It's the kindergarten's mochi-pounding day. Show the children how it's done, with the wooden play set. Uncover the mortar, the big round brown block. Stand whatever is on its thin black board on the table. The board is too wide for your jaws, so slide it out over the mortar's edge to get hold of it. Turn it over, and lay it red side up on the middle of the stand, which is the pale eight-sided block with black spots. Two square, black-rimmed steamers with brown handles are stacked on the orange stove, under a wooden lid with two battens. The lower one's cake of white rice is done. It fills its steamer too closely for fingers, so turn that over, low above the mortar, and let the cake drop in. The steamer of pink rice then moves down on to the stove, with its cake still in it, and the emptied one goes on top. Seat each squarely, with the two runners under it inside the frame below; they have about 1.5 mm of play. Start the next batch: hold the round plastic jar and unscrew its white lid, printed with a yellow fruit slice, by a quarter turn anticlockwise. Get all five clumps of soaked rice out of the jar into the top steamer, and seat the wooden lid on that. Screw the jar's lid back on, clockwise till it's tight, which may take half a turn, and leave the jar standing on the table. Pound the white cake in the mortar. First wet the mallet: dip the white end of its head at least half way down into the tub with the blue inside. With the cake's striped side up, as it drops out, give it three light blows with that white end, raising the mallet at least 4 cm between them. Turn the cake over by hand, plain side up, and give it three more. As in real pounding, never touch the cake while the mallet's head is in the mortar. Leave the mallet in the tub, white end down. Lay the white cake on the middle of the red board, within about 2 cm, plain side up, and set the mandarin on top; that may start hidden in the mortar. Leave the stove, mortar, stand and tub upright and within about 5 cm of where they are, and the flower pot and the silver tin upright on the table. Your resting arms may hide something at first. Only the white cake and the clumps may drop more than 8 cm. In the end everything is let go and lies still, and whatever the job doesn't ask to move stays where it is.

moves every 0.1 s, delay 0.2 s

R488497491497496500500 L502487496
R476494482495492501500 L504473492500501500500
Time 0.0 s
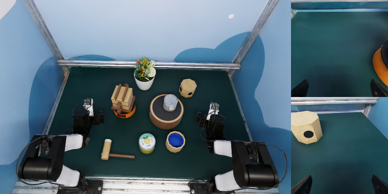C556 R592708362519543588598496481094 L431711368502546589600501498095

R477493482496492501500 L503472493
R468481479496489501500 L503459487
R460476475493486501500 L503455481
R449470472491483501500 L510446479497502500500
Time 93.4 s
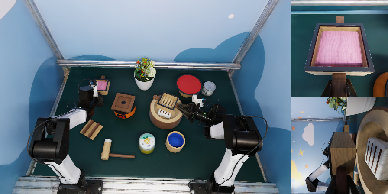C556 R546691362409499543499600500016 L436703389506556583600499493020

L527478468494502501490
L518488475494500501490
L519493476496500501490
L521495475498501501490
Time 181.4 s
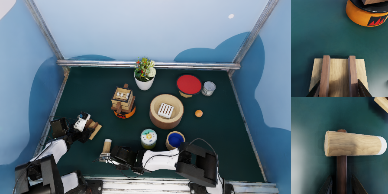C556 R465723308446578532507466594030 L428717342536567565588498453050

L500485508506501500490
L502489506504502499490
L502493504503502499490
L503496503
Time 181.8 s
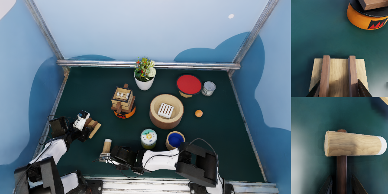C556 R465723308446578532507466594030 L428715344535566566588500453050

L503499501
hold
hold
hold
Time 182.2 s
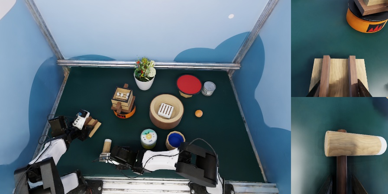C556 R465723308446578532507466594030 L428713344537565567588500452050

hold
hold
hold
L500502499
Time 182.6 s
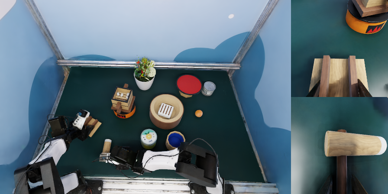C556 R465723308446578532507466594030 L428713345537564567587500452050

R500501500500500500470 L505489500499498500490
R500501500500500500470 L511476502500497499490
R500500500500500500487 L515463504500496500490
R500500499500500500487 L513457505500493500490
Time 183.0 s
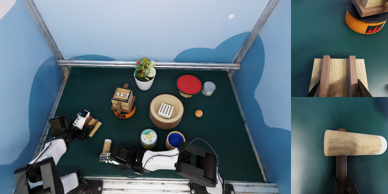C556 R465723308446578532507466594015 L430712345538564567587500451050

R500500499500500500487 L511460504497491500490
L505477499494491499490
L504480498493490499490
L505477498494489500490
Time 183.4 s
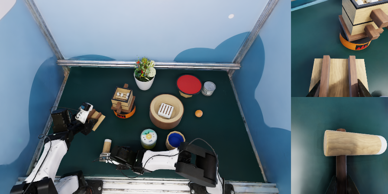C556 R465723308446578532507466594015 L437697348539559570586502450050

L508466500496489501490
L504470501498491501490
R501495500 L504472504497489501490
R503489499499500499490 L507476506495488501490
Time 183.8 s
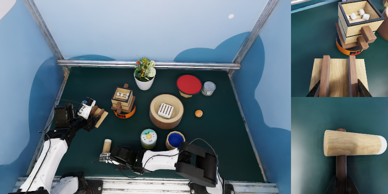C556 R465723308446578532507466594015 L442688348538561570588500452050

R503486499 L509476507495489501490
R503474499 L513474517497488501490
R503461500 L515476524497486501490
R501459500 L517482531498485501490
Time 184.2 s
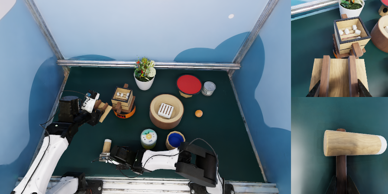C556 R465723308447579532507466594015 L448678351536561570589499455050

R497458502501501504490 L516485534500485501490
R492459504502501507490 L512488535502484501490
R492464504503501508490 L503488527504486501490
R491466504503501509490 L505488530506487500490
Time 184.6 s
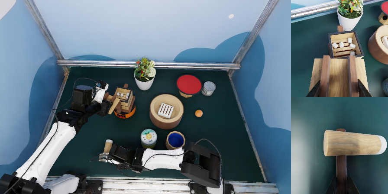C556 R467720307452582530504468595015 L459674359533564569592497460050

R490466504503501509490 L508488534506488500490
R490467505503501509490 L514488542506488500490
R489466505503501509490 L510489533506490500490
R489466505503501510490 L507491529506489500490
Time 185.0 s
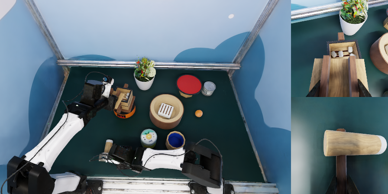C556 R468719306453583529503468595015 L464675367528565571594497466050

R489468505503501509490 L504492525506489500490
R491477504502501507490 L506493528506490500490
R494489504502501504490 L504493523505491501490
R498500502 L499496516505492501490
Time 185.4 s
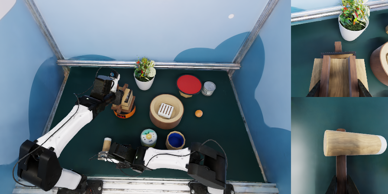C556 R466712307448580531505467594015 L470677374526565572595496469050

R500503502 L496497512505492501490
R501504501 L495498510505493501490
R501504501 L494503509504493502490
R501504500 L494506508503493502490
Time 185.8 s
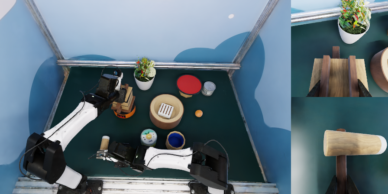C556 R465710307446578532507466594015 L472678378524564573596496471050

R502505500 L494507506502494502490
R502505500 L493509505502494502490
R502505499 L492511503502494502490
R502505499 L491510503502494502490
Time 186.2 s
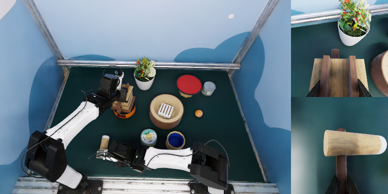C556 R465710308446577533507466594015 L473679379524563574596496472050

R502505499 L491508503502494502490
R502505499 L492504503502494502490
R502505499 L492503503502495503490
R502505499 L491503502501495503490
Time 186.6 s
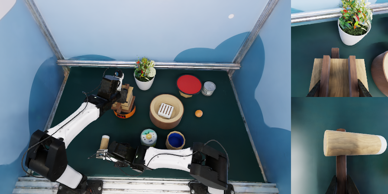C556 R465710308446577533507466594015 L473681379524562574596496472050

R502505499 L491503502501495503490
R501504499 L492504502501495502490
R501503500 L494503501501496502490
R501503500 L497502501
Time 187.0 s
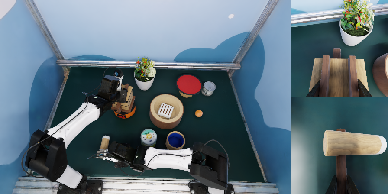C556 R465710308446578533507466594015 L472681380522562575597497474050

R501503500
R500502500
hold
hold
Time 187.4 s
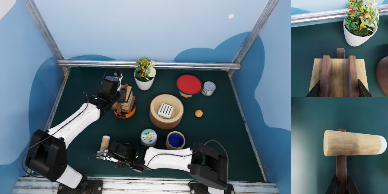C556 R465710308446578532507466594015 L471681380519561577597499477050

hold
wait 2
R513499498496502501490 L501502499
R526498496492504502490 L501503499
R536488495488506505490 L502504499499501500490
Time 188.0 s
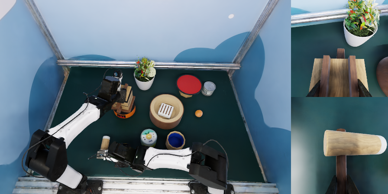C556 R465711308447578532507466594015 L471681380519561577597499477050

R536468496486508510490 L502503500
R525457496487507513490 L501502500
R525457494486507514490
R530465491484507512490
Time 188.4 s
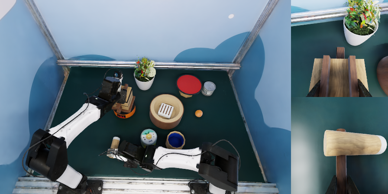C556 R477712307448581529515475596015 L471683380518562576597499477050

R532475489484506508490
R533474489483506508490
R533472488483506509490
R532475488484505509490
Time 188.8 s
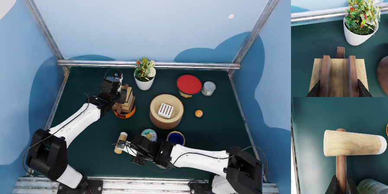C556 R486701308442577525527489596015 L471683380518562576597499477050

R533474488484505509490
R533474487483505510490
R531477487484504508490
R532476486483505509490
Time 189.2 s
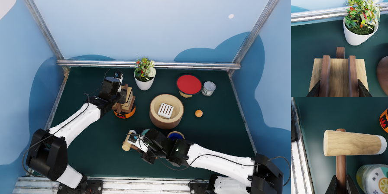C556 R496694307436574521536504593015 L471683380519562576597499477050

R533476485481505509490
R530481485483503508490
R532482485481504509490
R534484483479504510490
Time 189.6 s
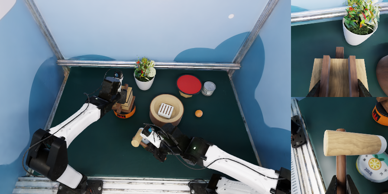C556 R506686307431570519544520587015 L472683380519562576597498477050

R537487485477506512490
R535489485477505513490
R529496485476504514490
R525500485475503515490
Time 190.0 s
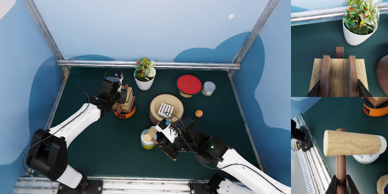C556 R518681308426565518552538577015 L472683380519562576597498477050

R522504486475503516490
R521504487475503517490
R519502487477503518490
R518499487478503519490
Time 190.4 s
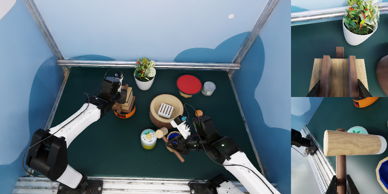C556 R529683310421559516556559558015 L472683380519562576597498477050

R517497488479502519490
R516495488480502520490
R508493486486498517490
R505489485489498516490
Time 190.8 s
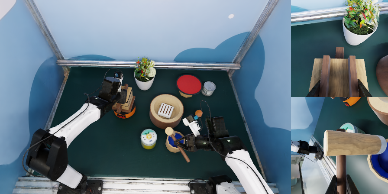C556 R538686313416552517554576536015 L472683380519562576597498477050

R503488486491497516490
R504487489491499515490
R503485491493499514490
R499482491496498513490
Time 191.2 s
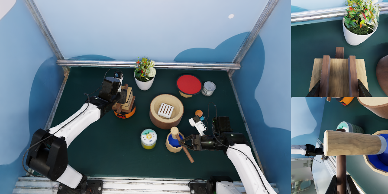C556 R543688313413547515549584524015 L472683380519562576597498477050

R499480493497499513490
R499481494496500514490
R501482495495501514490
R500482495495501514490
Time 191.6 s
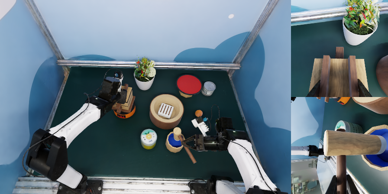C556 R546689313411544515546587519015 L472683380519562576597498477050

R497481494497500512490
R494479493499499511490
R493479494499499511490
R493479495499499511490
